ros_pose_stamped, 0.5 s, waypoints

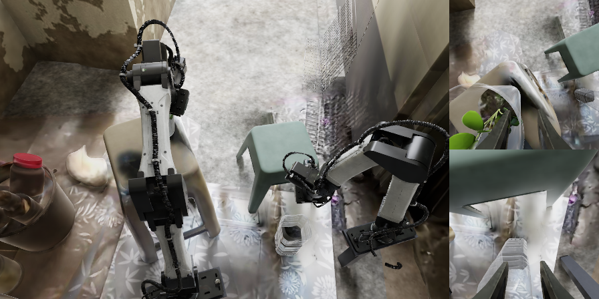R 206 -163 256, 26 -9 -96, -28 -96 1, 39. L 431 216 606, 43 -19 -88, -51 -86 -7, 33. Camera -163 238 1264, 53 -15 -84, -27 -96 0
right_pose: {position: {x: 0.2062, y: -0.1630, z: 0.2557}, orientation: {x: 0.980, y: -0.139, z: 0.137, w: 0.025}}
right_gripper: {position: 0.0393}
left_pose: {position: {x: 0.4306, y: 0.2157, z: 0.6063}, orientation: {x: 0.933, y: -0.265, z: 0.241, w: 0.032}}
left_gripper: {position: 0.0328}

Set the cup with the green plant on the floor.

right_gripper: {position: 0.0397}
left_pose: {position: {x: 0.4384, y: 0.2152, z: 0.6109}, orientation: {x: 0.921, y: -0.261, z: 0.287, w: 0.024}}
left_gripper: {position: 0.0320}
